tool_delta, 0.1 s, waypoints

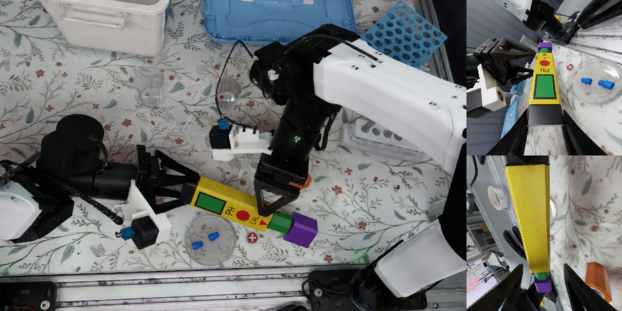R 120 588 151, -20 81 -55, 27 58 77, 59. L -4 606 167, 96 29 1, -24 80 -55, 44. Camera 694, 11 93 35, 99 -11 0

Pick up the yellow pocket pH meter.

R500491500503501498501 L500502500499501499456
